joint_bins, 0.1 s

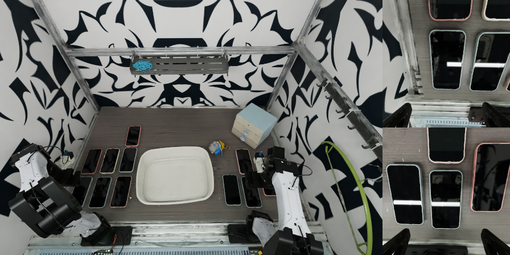R joints -16 58 47 -69 -4 -16, 174 -342 114, 19 1 -98, 1 -100 -1, 90. L joints 44 84 68 -72 0 44, 180 483 120, 1 2 -100, 1 -100 -2, 90. Camera -128 -42 885, 63 -1 -78, -2 -100 0

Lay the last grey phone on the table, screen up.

128 128 128 128 128 128 254 128 128 128 128 128 128 254
